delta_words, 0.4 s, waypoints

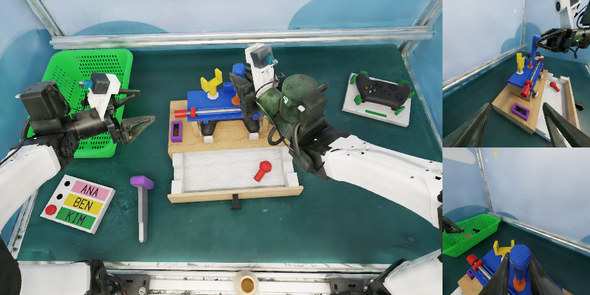R 20 456 419, -56 8 82, 82 0 57, 26. L -203 499 374, 84 21 50, 51 0 -86, 80. Camera 708, -4 88 47, 100 5 0

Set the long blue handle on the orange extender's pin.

R left 1 down 15 away 3 tipnear 1 tipright 1 close 8 L right 0 tipaway 0 open 1
